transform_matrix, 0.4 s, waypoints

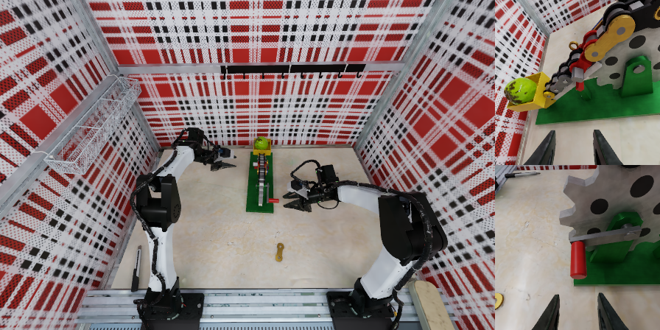R 338 -102 105, 7 87 -48, 100 -8 0, 35. L 496 117 174, 15 -88 -44, -90 6 -43, 35. Camera -50 52 806, 64 0 -77, -1 -100 -1
right matrix: 0.040 0.997 0.071 0.338 0.478 -0.081 0.875 -0.102 0.878 -0.001 -0.479 0.105; gripper: 0.035
left matrix: -0.401 -0.903 0.153 0.496 -0.465 0.057 -0.883 0.117 0.789 -0.425 -0.443 0.174; gripper: 0.035

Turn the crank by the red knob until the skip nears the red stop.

right matrix: 0.041 0.997 0.059 0.341 0.473 -0.071 0.878 -0.068 0.880 -0.008 -0.475 0.106; gripper: 0.036
left matrix: -0.399 -0.904 0.152 0.496 -0.466 0.057 -0.883 0.117 0.790 -0.423 -0.444 0.174; gripper: 0.036
